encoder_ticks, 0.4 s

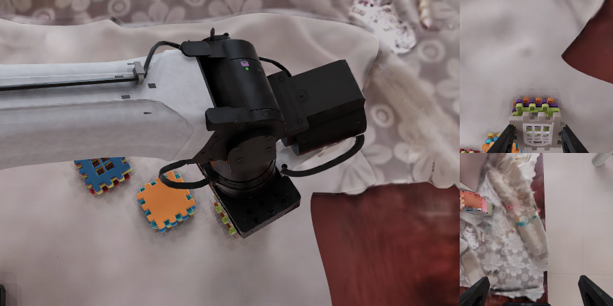R joints -12 76 98 -85 -7 -11, 270 -438 310, 45 2 -89, 1 -100 -2, 95. L joints -77 118 86 -59 -1 -11, 87 29 40, 1 2 -100, -91 -40 -2, 50. Camera -118 13 711, 36 4 -93, -11 -99 -9
1909,2917,3159,1080,1969,1917,95,1172,3388,3026,1379,2040,1920,50

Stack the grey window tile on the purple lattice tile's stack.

1909,2917,3159,1080,1969,1917,95,1172,3394,3010,1391,2041,1918,40
